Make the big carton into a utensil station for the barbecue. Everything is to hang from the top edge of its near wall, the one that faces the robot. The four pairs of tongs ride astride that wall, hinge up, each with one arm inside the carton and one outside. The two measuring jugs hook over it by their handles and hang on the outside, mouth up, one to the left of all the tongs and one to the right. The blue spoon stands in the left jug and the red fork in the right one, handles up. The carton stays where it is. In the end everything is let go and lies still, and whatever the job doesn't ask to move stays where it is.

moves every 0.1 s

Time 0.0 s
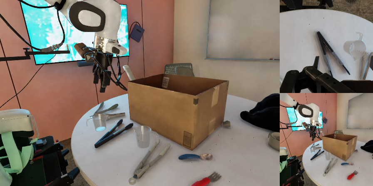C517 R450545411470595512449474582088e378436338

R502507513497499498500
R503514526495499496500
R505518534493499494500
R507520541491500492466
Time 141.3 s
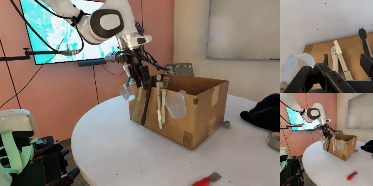C517 R502545407522597508453503588060e391438345

R512512466
R514514466501500499500
R515516466
R518519463
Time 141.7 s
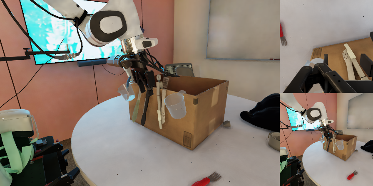C517 R506549397521597509453502588060e392438344

R516517469
R517520469
R518521469
R520524465500499499500
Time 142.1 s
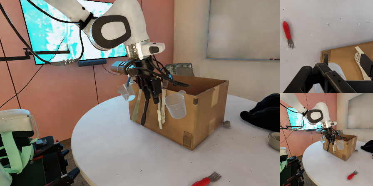C517 R510553388521597509453502588060e395439344

R517520470
R519522470
R522523471
R525526468
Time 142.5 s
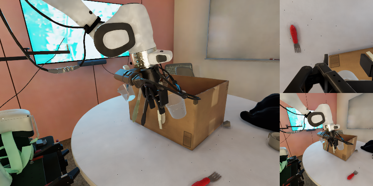C517 R514559379520598509453501588060e400440345

R523522473
R525523472
R527525473
R529528470
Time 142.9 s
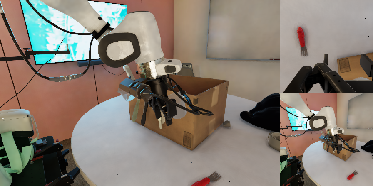C517 R518566371520598510453501588060e405443346

R526524474
R527526474
R528527474500500498500
R530530473
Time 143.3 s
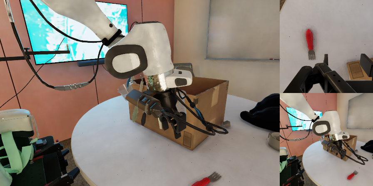C517 R525575362519598510453500588060e414447347

R526525477
R527527476
R528529477
R528529477
